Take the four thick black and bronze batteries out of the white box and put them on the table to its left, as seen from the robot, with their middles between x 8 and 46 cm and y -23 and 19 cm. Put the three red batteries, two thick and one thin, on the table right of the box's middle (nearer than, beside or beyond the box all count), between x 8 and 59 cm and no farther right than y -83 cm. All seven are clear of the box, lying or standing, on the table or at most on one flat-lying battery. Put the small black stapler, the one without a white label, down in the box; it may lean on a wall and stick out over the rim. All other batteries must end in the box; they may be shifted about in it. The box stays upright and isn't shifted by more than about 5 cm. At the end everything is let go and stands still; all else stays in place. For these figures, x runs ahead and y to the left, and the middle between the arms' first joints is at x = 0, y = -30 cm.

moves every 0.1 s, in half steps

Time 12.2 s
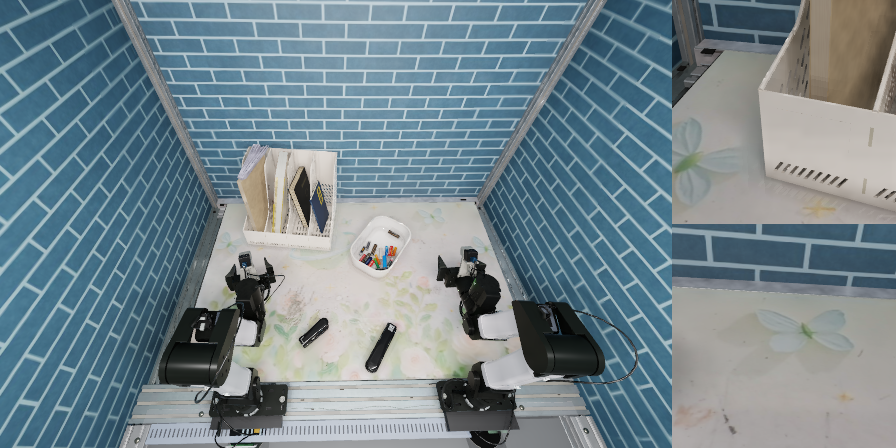C550 R597693375500518598600491501091 L433693372473519594596505527091

R473502504490504503460
R444504508479510505460
R421500515471514508460
R427498518466524511469
R458514512464528509479
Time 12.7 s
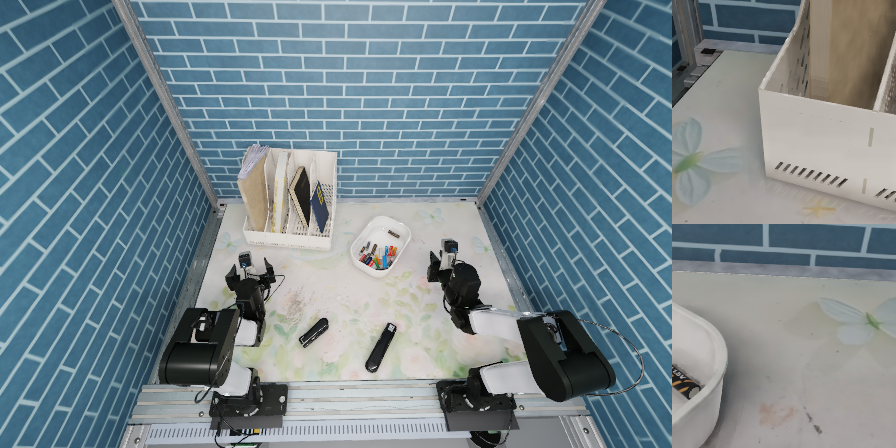C550 R581691378498528596600495504025 L433693372473519594596505527091

R465530505458532508494
R461532503457532506500
R463522503463530507500
R453522503461528507500
R454532500457530506500
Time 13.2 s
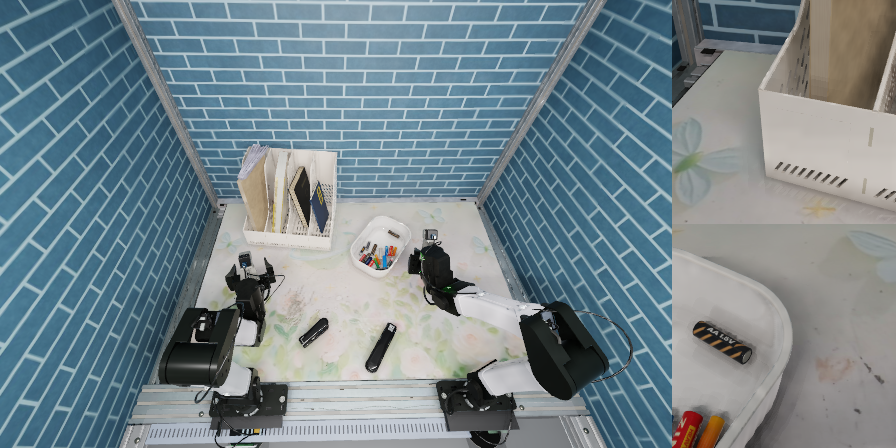C550 R568692380506548587600500493023 L433693372473519594596505527091

R458528498461528505500
R450526497463526505500
R450526495461528503500
R456524496464526501500
R450520495463526503500
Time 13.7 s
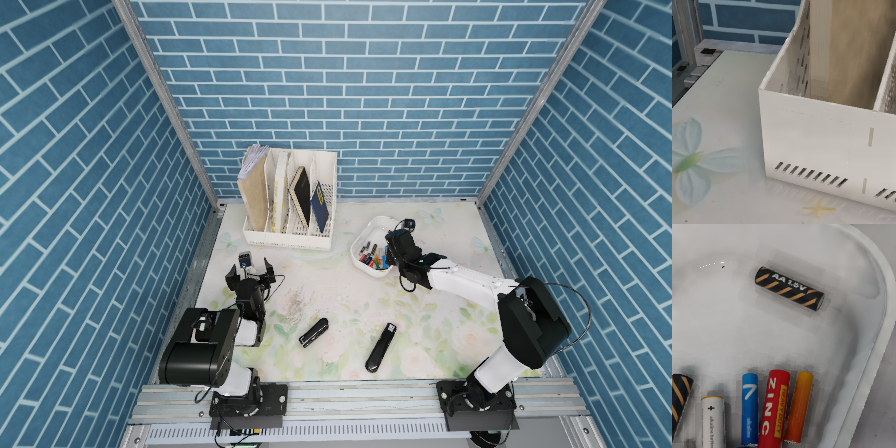C550 R553693383510566574599503484023 L433693372473519594596505527091

R453522491461526503500
R457520492465524501500
R451520489462522501500
R450524485459522502500
R451522487461520503500
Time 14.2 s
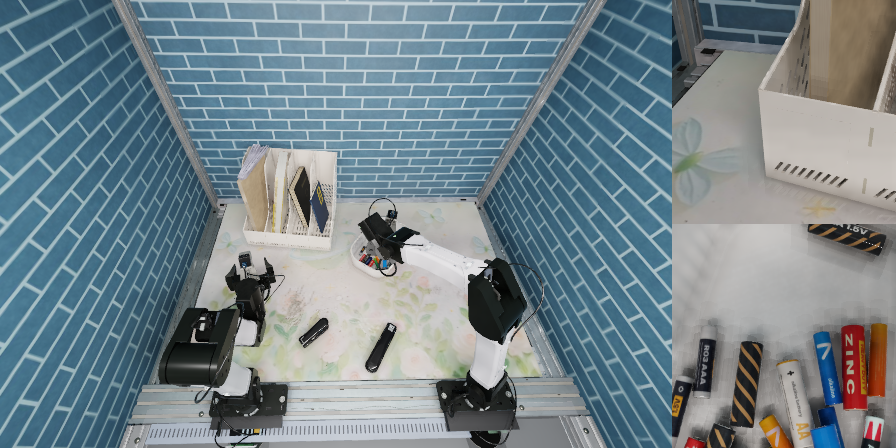C550 R539693387514579559596504472023 L433693372473519594596505527091

R460534482462518501500
R475542478462516499500
R482544483466516499500
R488538482472512498500
R498536484478510497500
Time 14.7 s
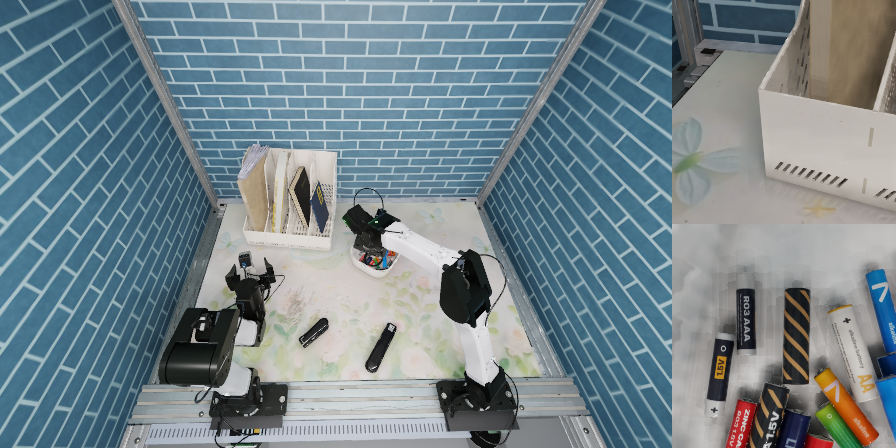C550 R532698388515588544594501465023 L433693372473519594596505527091

R504530484482508497500
R505530491486506496500
R505528495488506496500
R504528499490504497500
R504528499492504497500
